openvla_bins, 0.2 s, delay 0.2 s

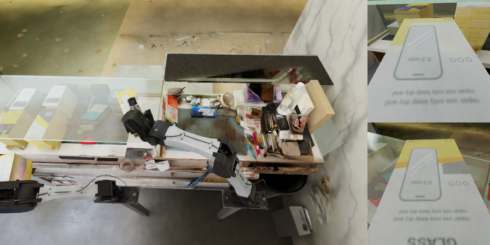R -218 -29 825, -44 -39 81, 88 -38 29, 78. L -819 286 844, -24 -60 77, 97 -18 17, 80. Camera 940, -1 -55 -84

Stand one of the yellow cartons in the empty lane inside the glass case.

128 128 128 128 128 128 105 128 128 128 128 128 128 107
